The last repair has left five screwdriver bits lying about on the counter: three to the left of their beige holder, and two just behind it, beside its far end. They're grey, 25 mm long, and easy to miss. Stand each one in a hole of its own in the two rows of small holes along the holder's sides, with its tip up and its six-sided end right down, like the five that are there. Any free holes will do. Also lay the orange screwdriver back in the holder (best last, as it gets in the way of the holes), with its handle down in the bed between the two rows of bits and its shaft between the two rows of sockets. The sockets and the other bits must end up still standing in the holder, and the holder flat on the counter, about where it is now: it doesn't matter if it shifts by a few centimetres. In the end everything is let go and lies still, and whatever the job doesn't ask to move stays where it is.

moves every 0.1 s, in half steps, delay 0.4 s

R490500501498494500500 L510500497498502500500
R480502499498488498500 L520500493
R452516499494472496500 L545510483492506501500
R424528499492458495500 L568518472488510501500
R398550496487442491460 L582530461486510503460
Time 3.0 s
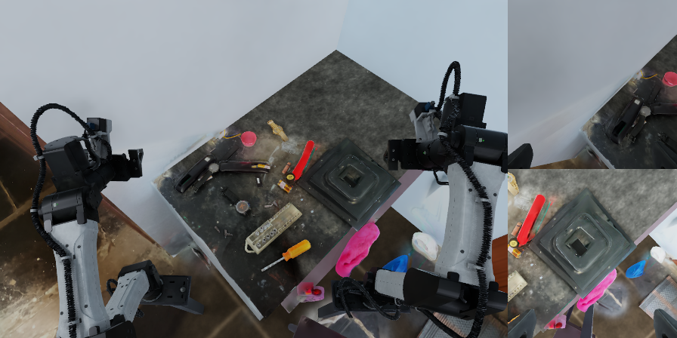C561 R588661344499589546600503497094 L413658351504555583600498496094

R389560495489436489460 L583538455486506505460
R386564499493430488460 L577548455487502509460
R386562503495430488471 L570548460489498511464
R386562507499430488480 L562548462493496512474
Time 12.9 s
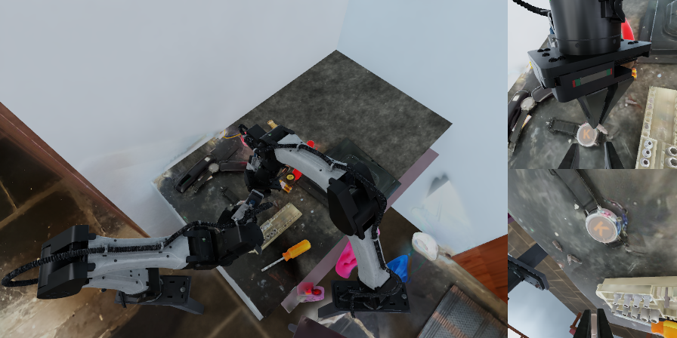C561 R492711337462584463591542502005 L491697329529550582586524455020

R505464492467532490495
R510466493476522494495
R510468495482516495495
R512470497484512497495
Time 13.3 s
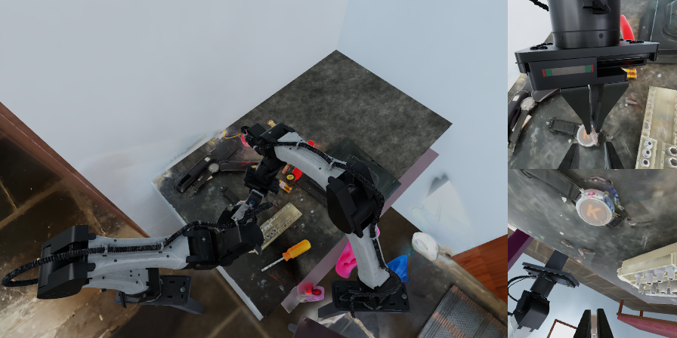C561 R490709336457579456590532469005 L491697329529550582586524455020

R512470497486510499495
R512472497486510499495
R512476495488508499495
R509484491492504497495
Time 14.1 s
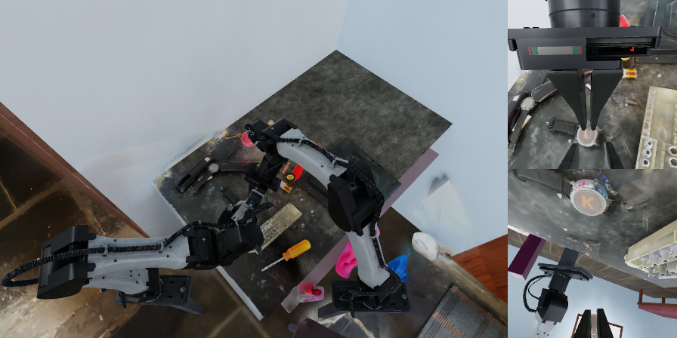C561 R490706336454576454586525456005 L491697329529550582586524455020

hold
R498504500
R498504502
R500504502
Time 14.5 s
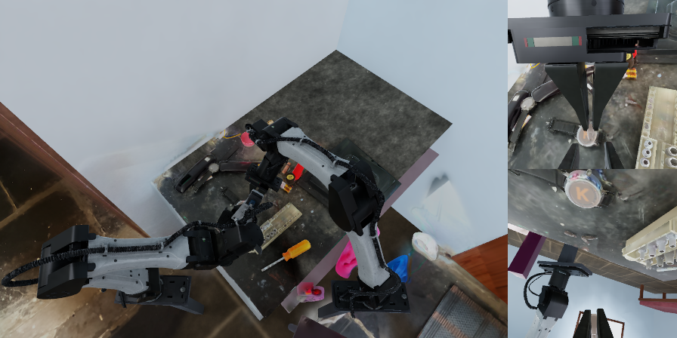C561 R491704335455575452586523455005 L491697329529550582586524455020

hold
hold
hold
L502506506500502498500
L503512512502502496500
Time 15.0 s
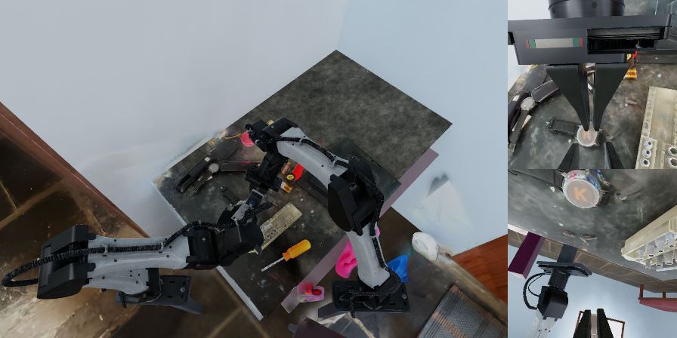C561 R491704335455575452586523454005 L491697329529550582586524455020

L503516516
L503522514
L503526510
L502524508
L502522506
L500520504
L498518500
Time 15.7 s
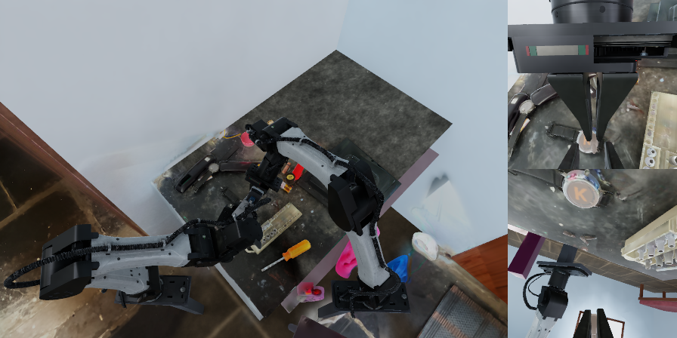C561 R491704335455575452586523454005 L491698332529549582586523455020

L496516498
L496516498
L494516498
L494516498
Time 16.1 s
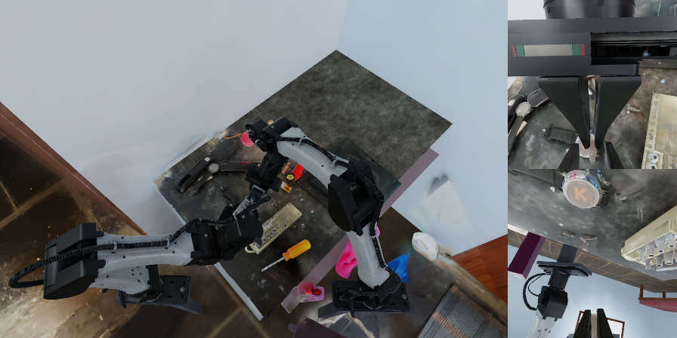C561 R491704335455575452586523454005 L492699333530549582586523455020

L496514498
L500506498
hold
hold
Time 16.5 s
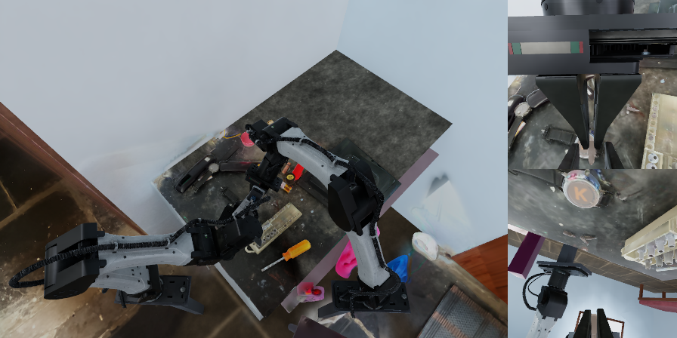C561 R491704335455575452586523455005 L492700333530549582586523455020

hold
hold
L498500500498500500479
L496500500498500500479
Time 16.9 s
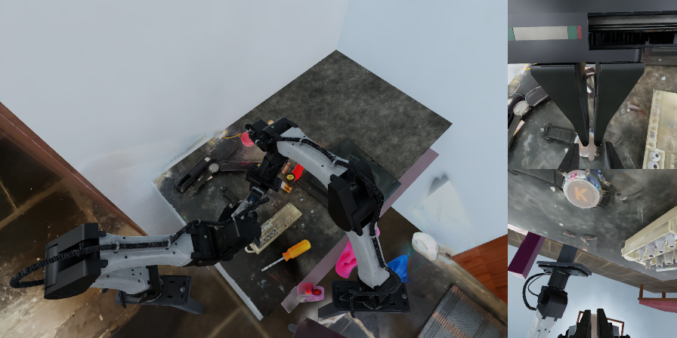C561 R491704335455575452586523455005 L492701333530549582586523454020

L498500500498502500494
hold
R500500500500502500514
R500500500500502500510
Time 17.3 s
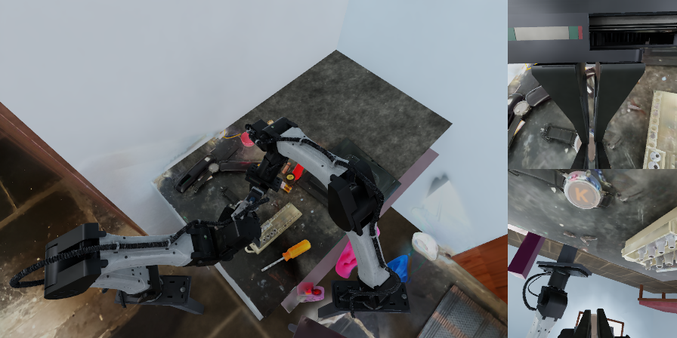C561 R491704335455575452586523455005 L491701333530549582586523455006

R500498500500500500508
R500496500 L496498500
R500496500 L496496500
R500496500 L496494500
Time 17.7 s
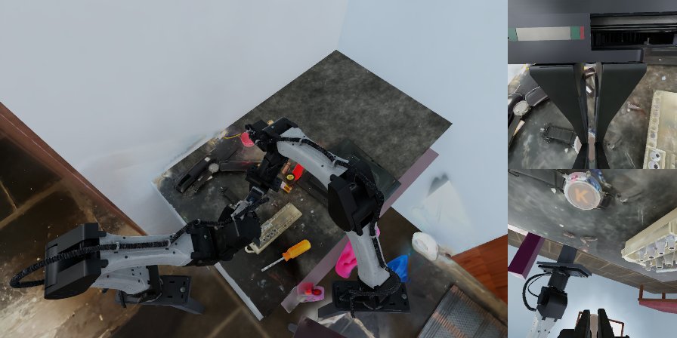C561 R491705335455575452586523455011 L492702333531549581586523454005

R500496500 L498492500
R500496500 L498492500
R500494502 L498492498
R502494502 L498494498
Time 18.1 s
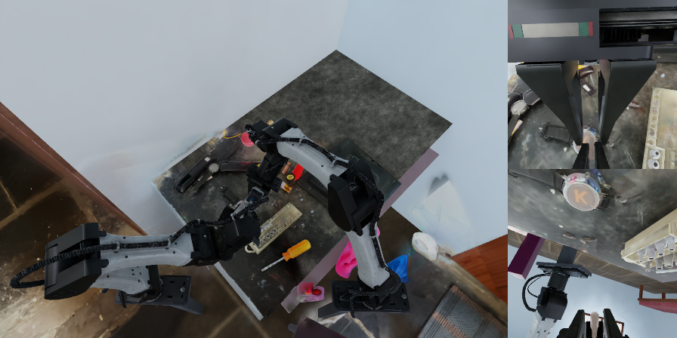C561 R491705335455575452586523455015 L491702333531550581585523453005

R504490506 L498494496
R504488508 L498494492
R507486512 L497490490
R513486511 L497486488
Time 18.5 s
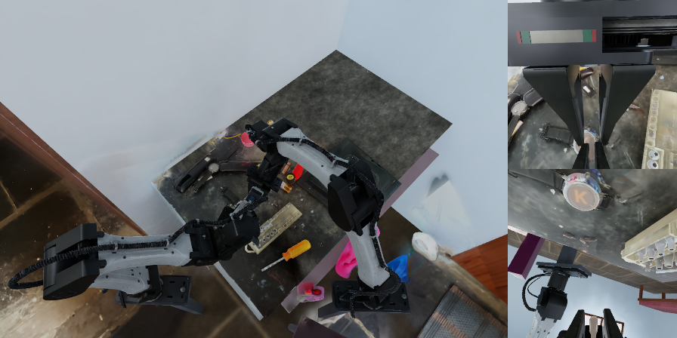C561 R491705335455575452586523455015 L491701333532550581586522453005

R521492517500498498500 L505480488
R523498523504496500500 L515476485498498498496
R530504536520488503500 L548474491488500497496
R535504550534482506500 L578474495480500497496
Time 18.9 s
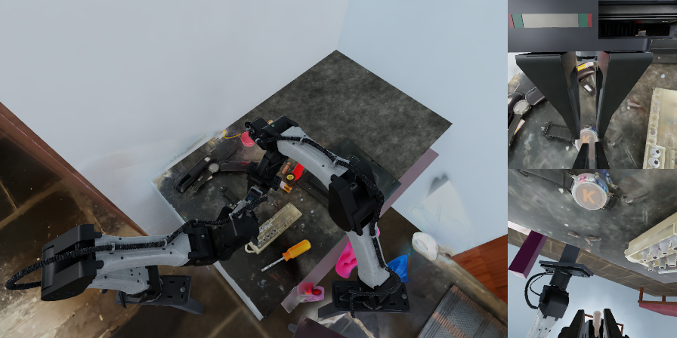C561 R491703337454575454586526456015 L490701333531550581585523453005

R538502566555474509500 L612498501466504498496
R537498578571468512500 L626530500456508503496
R535490584583464513500 L626562500448508505496
R536480588591462512500 L622580502446504505496
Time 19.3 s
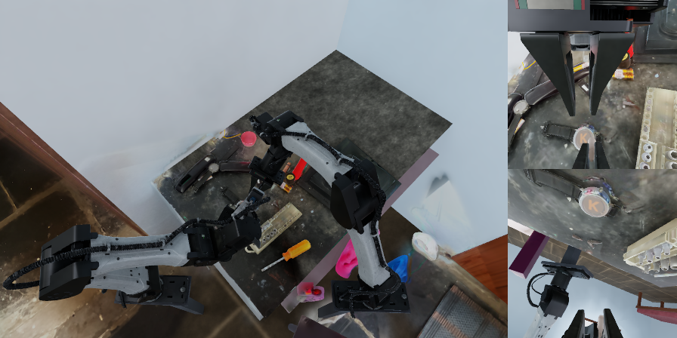C561 R493702341453577457586529459015 L494698332532552579585521452005

R532474594595462510500 L604600501450502505495
R530474600599464506500 L590612498454500503496
R526476599594468502500 L558614492464500504495
R522476599592470498500 L540604494474498502496
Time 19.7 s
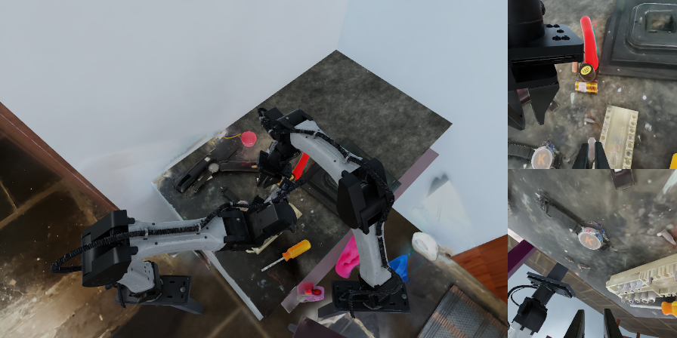C561 R500705349456585472590540480015 L514698333535564568583511446005

R518472591582476499500 L524576495484498499495
R513468583574480497500 L524552498490498495495
R508464570560486500500 L522534503494498492496
R504462560548490501500 L516528503496496494496
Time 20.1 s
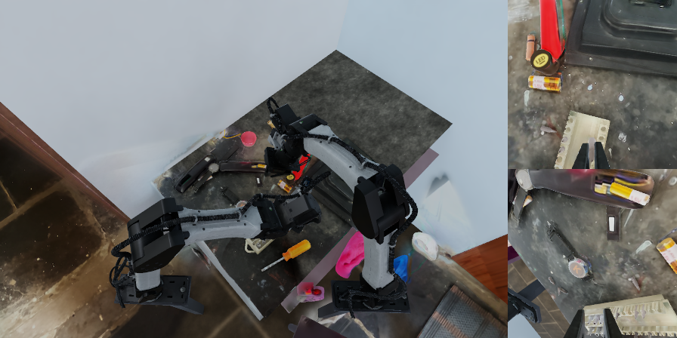C561 R505705358458591498590542511015 L526714334533577554583504444005

R501462546536494504500 L512528501496496496495
R500464538528498504500 L510530501
R502466528524500504500 L508530501
R502466526520500505500 L508530499
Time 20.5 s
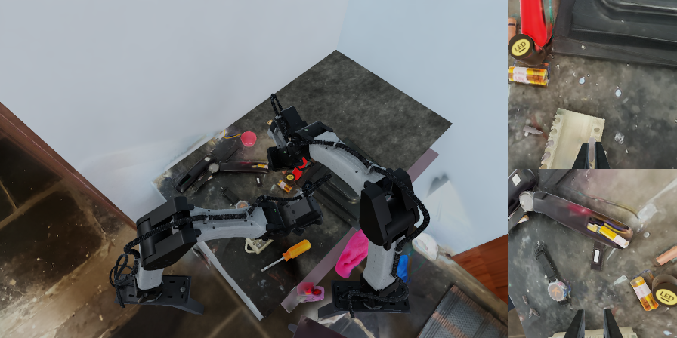C561 R508706366460590516589534531015 L528718334534579551582501443005

R501466522520500507500 L506526500
R499464522518500507500 L504516500
R499466520516500505500 L504504500
R497476516512500503500
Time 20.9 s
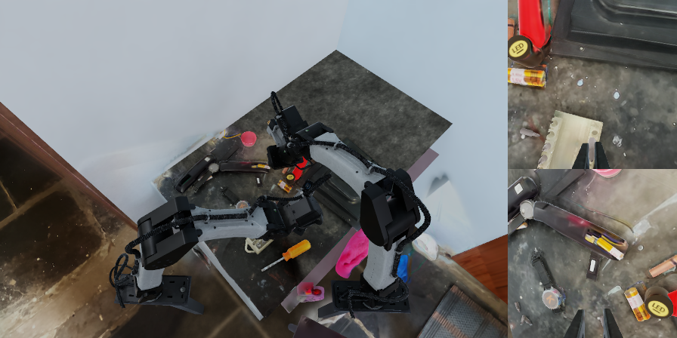C561 R508706368460589521588532534015 L529720334534579551583500444005

R497490510506500502500
R498498506
hold
hold
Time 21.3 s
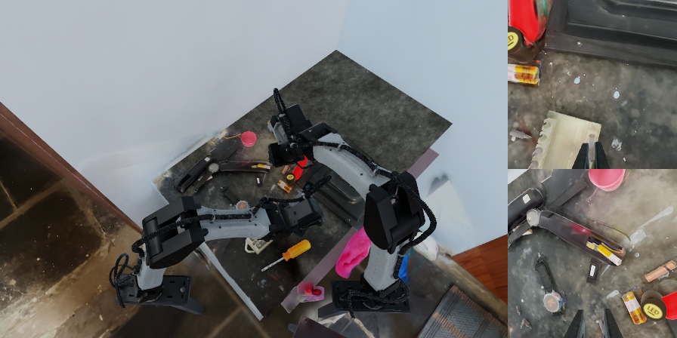C561 R508702370458587526588531536015 L529722334534580550583499445005

hold
hold
L498504502
L500506506
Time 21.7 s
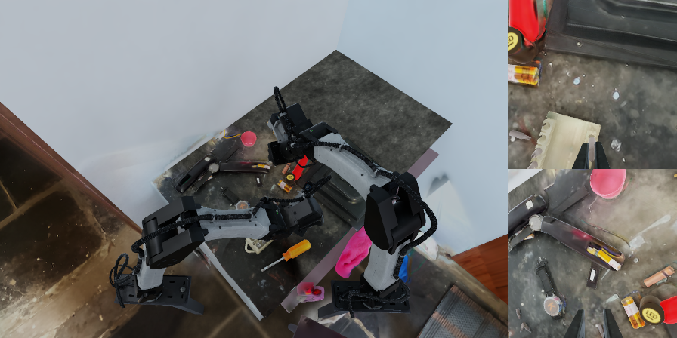C561 R508702371458586528588531537015 L529722334534580550583499445005

L498508504
L498510504
L500506502
L500506500
L498508500
L496508500
L496506498
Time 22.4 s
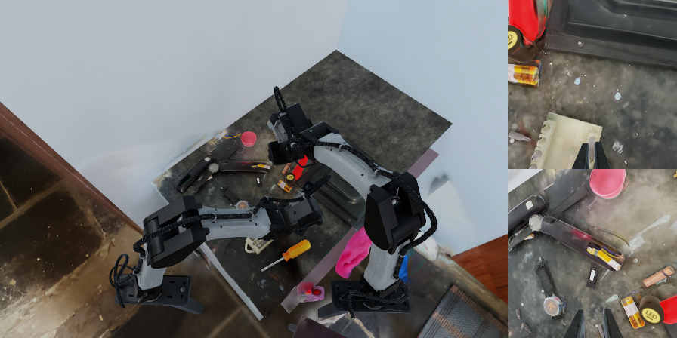C561 R508702371458586528588531537015 L529723334534580550584499445005

L496506496
L496504496
L496502494
L498500494
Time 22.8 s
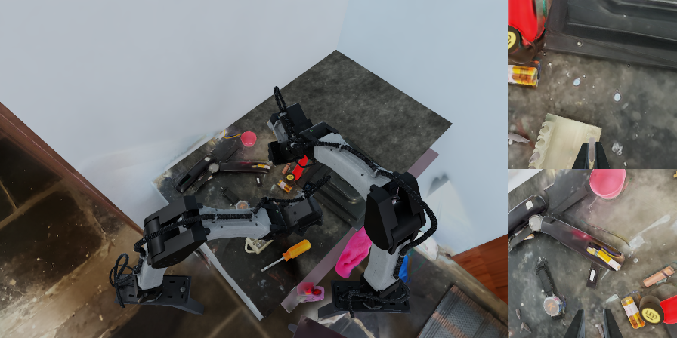C561 R508702371458586528588531537015 L530723334534580550584499445005

L496500494
L496502492
L494502492
L494504492
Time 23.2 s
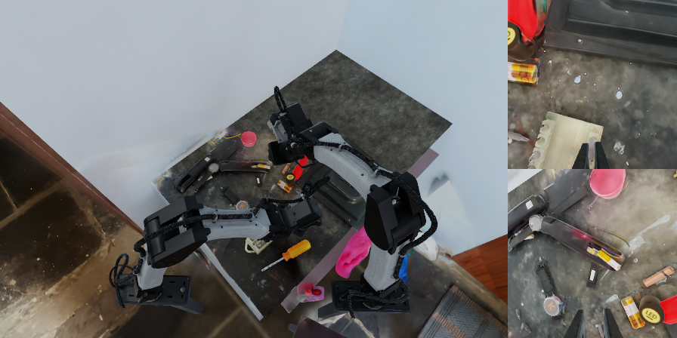C561 R508702371458586528588531537015 L529724334534580550584499445005

L494504492
L494506492
L494506494
L494506494
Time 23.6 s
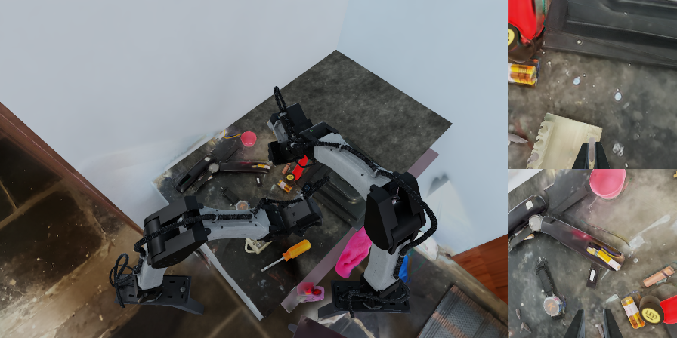C561 R508702371458586528588531537015 L530724334535579550584498445005

L494504494
L494504494
L494504494
L494504494
L494504494
L494504494
L494504494
L494504496
L494504496
L494504498
L494504498
L492504499
R508492498500502500500 L494504498496500506495
R518484497502502500500 L494504498493500508495
R550468497508508499500 L498504500489500511495
R580454493512514497500 L502502500485502513495
R615442485520518497505 L508500503483500511495
R635442482524520493505 L512500507481500511495
R637454481523520491500 L512500505481500509495
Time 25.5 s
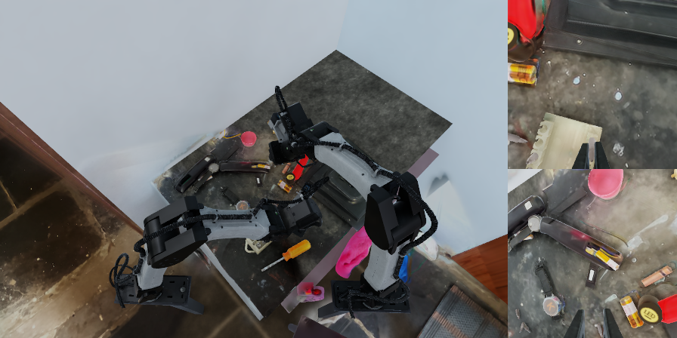C561 R509701372458586529588531536015 L529725334534580550583499445005

R629464488523520489500 L512498507482500507495
R605478487519516487500 L510496505488498503495
R588484491517512489500 L510494505492498499495
R560488492515506491500 L512492505496498496514
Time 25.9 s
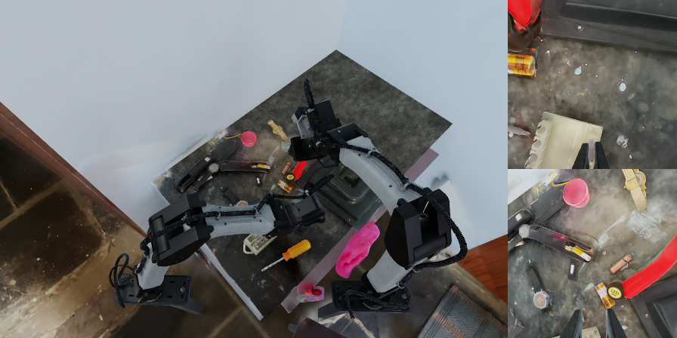C561 R526692371461583540591529528019 L528726333527586543583501444005

R542494493511504491500 L514490507496498496506
R522496497510500493500 L514490507
R510498497510500495500 L519486511500498494500
R508500498508500496500 L516484507500498494500
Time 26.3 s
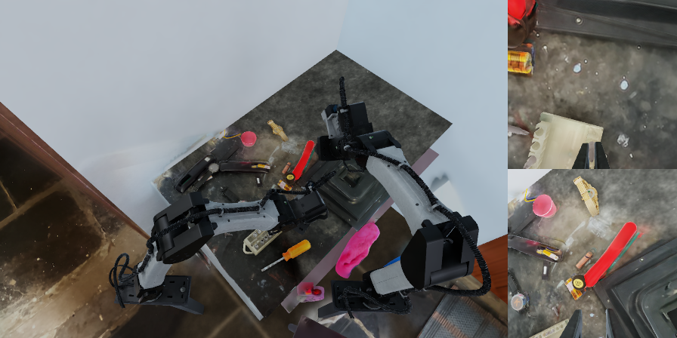C561 R544688370470581549595523520019 L528726334525589539583502444006

R506498498508500496500 L510484503
R506496498508500498500 L504480502
R506496498508500498500 L502476502
R504496500508500498500 L500468500
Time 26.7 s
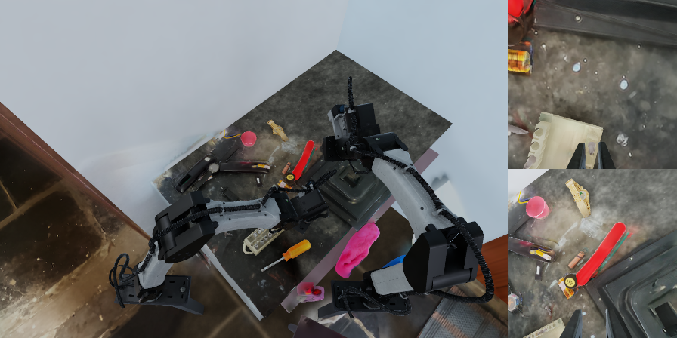C561 R547687369471581551596521520019 L529726334524590537583501445011

R502494504508500498500 L502458502
R500496506 L500454502502496496500
R498498504 L498448504500494494500
L489444511491478491515
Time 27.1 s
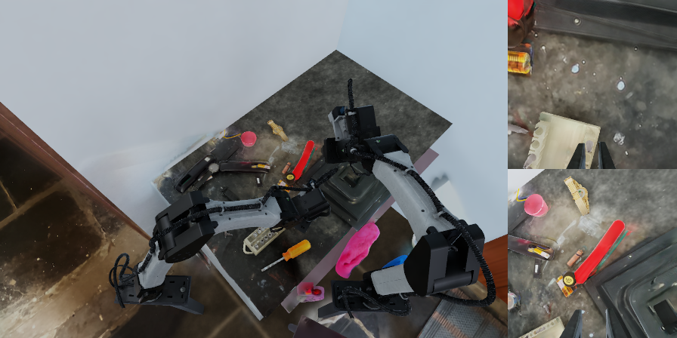C561 R547688368472581551596520520019 L529725334524590536584500445011

L479442517483462489515
L469446524475444490508
L462456526469434490500
L455476521466426494500
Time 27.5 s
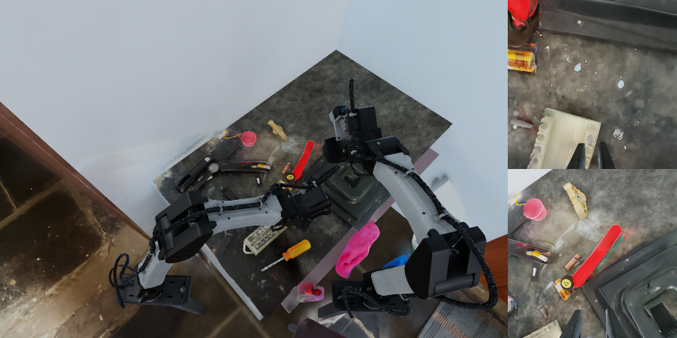C561 R548687369473580554596519520019 L529723333522591535585500447014

L451500517462424498500
L449520511460422503500
L446528509460422504500
L449530511462420504500
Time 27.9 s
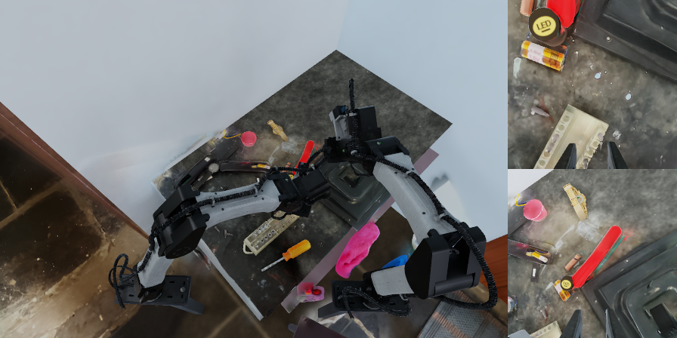C561 R548687369473580554596519520019 L526715339519593531595490472025

L453530511464420504500
L457538511468424506500
L458546507470428508500
L466556500474442508500
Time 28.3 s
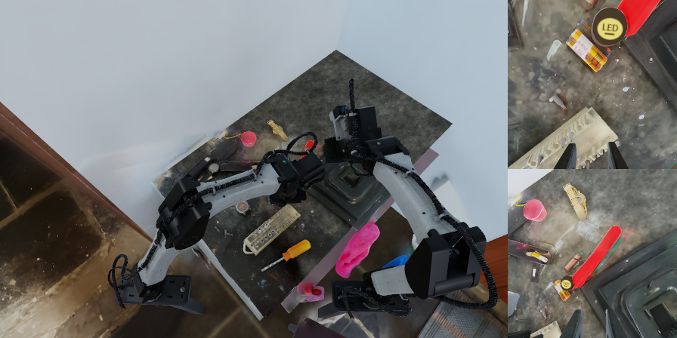C561 R548687369473580554596519520019 L520716344511597520598487512025

L472560498478452505500
L482548493486470505500
L487540491490482505500
L491530489494492504500
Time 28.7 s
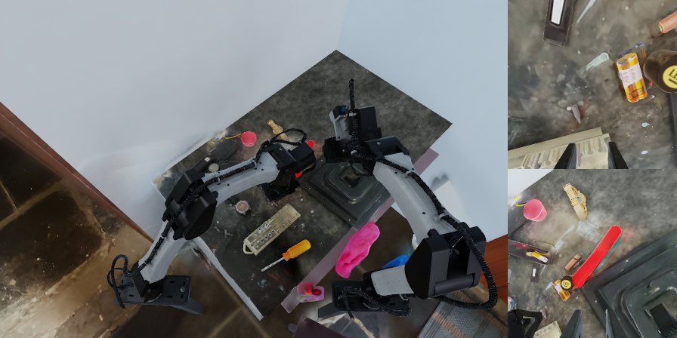C561 R548687369473580554596519520019 L514722349503600509587493550025

L493524490
L494520492
L496518492
L494518492
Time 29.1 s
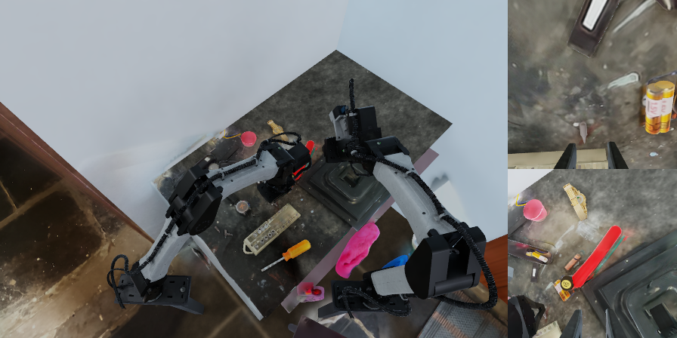C561 R548687369473580554596519520019 L511728349501600503577497563025

L494518492
L496516494
L500508498
hold
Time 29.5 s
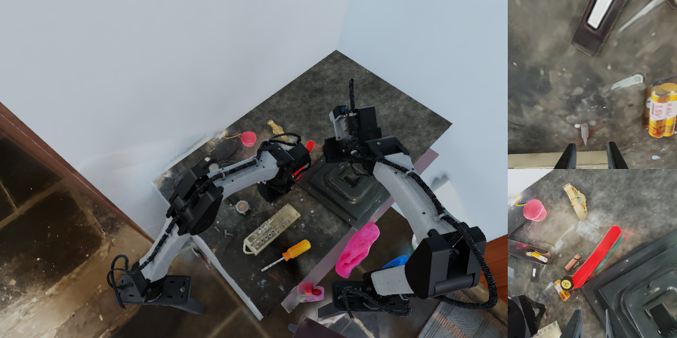C561 R548687369473580554596519520019 L511728349501600502577498564025

hold
hold
L498506496
L496512494500500498500
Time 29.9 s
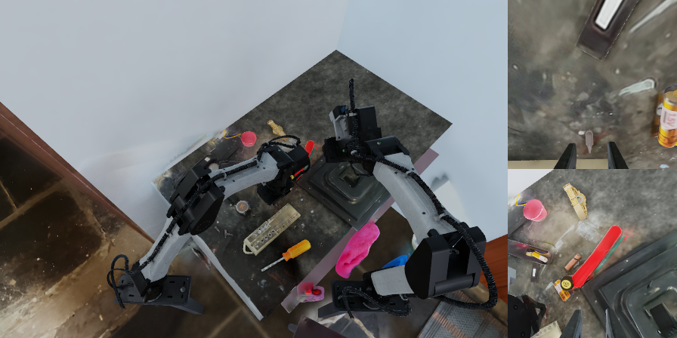C561 R548687369473580554596519520019 L511731348500600501577499564025

L498514494
L502508498
L508496505504500494500
L508496505504500496500
L506496504
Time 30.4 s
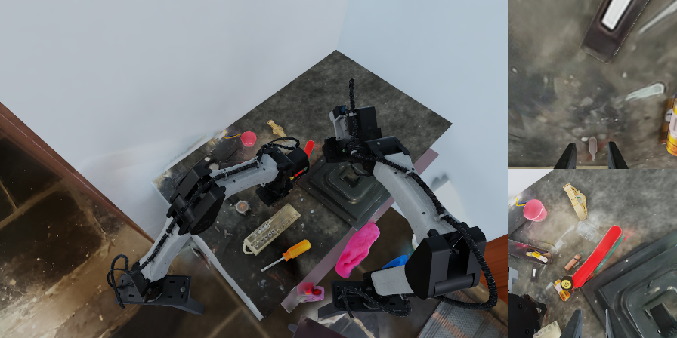C561 R548687369473580554596519520019 L509733347499600500577501564025

L506498504
L506498504
L506500504
L506500504
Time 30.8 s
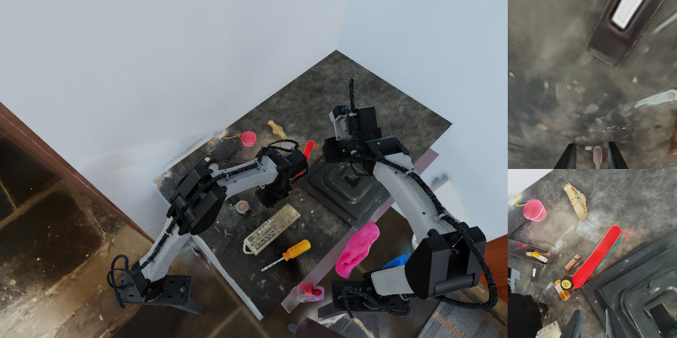C561 R548687369473580554596519520019 L509735347499600500577501564025

L504500504
L504500502
L504500502
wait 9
L504502504
L506502506
L506502506
L506502506
L506502506502500498475
L506502504502500498475
L502502502500500498490
L498502500500500500495
L498502498500500500495
L498502498500500502495
hold
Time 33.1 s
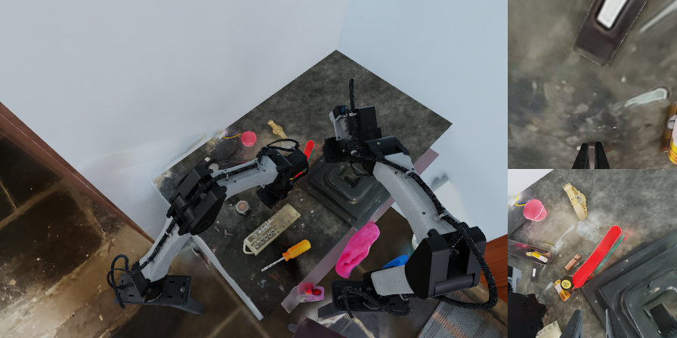C561 R548687369473580554596519520019 L511735348501600502576498564005

hold
L496498498
L496492496
L496486496
L496478496
L496470496
L496460496
L496448494496500500495
L494434492494502498495
R494502492502496498500 L489404481483506491495
R487506485506492496500 L484380469471512486495
R470510464517480489500 L473364452456520473495
R451508451529468484500 L466352440447524461495
R430502442543458479500 L461368426445526451495
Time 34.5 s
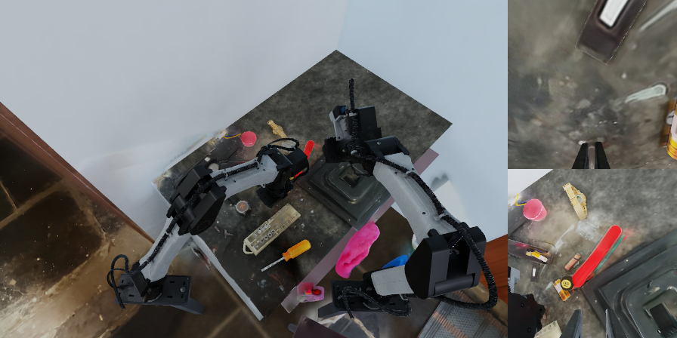C561 R548687369473580554596519520019 L511733347501600500576499565005

R422496445555454479500 L465388418445526447495
R416496445563452480500 L471418420453524451495
R414496445567454482500 L479436427459520454495
R413492449569456488500 L491444446474514462495
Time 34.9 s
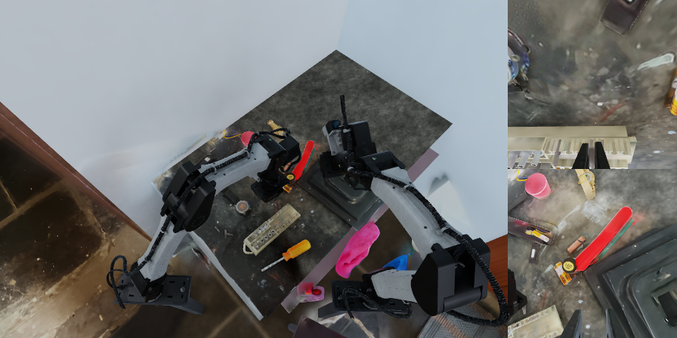C561 R544693359472581552595513530019 L508722344511597480579503561005

R409486450570460492500 L498442462484510467495
R407484452570464498500 L505438480494508472495
R405482450570466504500 L507440490501506478495
R411480457565472510500 L506444496503504482495
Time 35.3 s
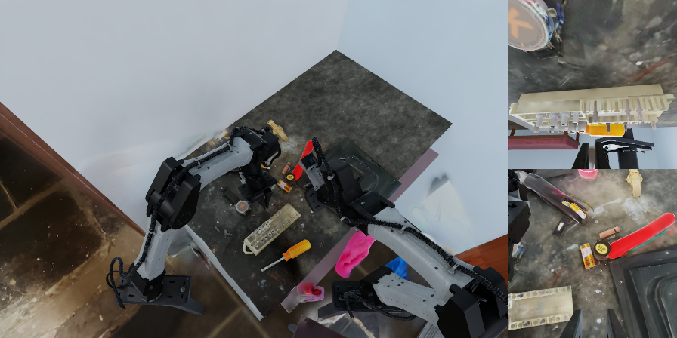C561 R532699343465572559582493557019 L503718334526586457584502554005

R416474465561478516500 L504446498503502484495
R427464487551486521500 L502446498503502486495
R438468496541492519500 L502448498505502486495
R455462511529498520500 L500454498503502490495
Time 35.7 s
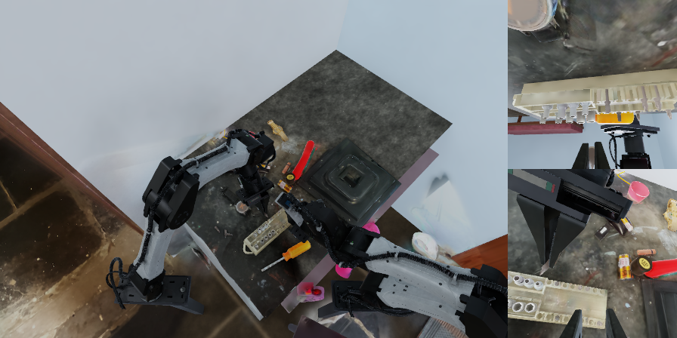C561 R518707328453560565562471572019 L502717331531581450585500552005

R463462514523500521500 L498468496502502494495
R475464514517502517500 L498486496
R481472509513502513500 L496496496
R484476505509500511500
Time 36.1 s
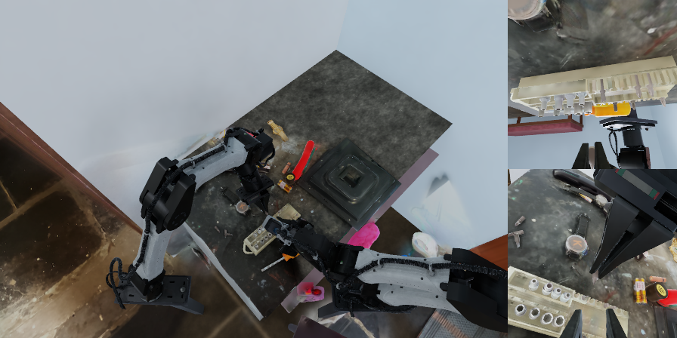C561 R509710322444547569554457573019 L503713331534581452585495552005

R486480505507500510500
R488484503506500508500
R488486503506500508500
R488488503504500508500 L502504502
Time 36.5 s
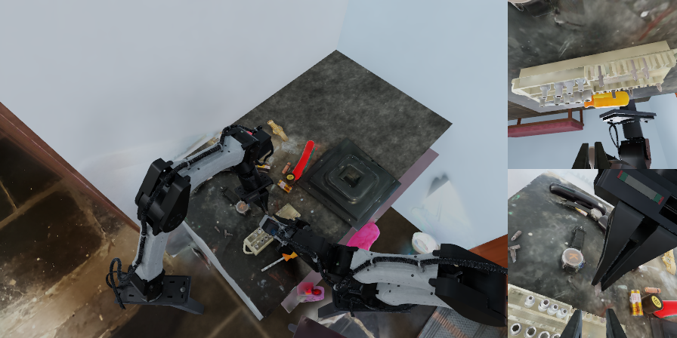C561 R507707324443540571556455570019 L503710330536580451586493551005

R492490502504500506500 L500506502
R496490502 L500506502
R498494500 L500506500
L500506500
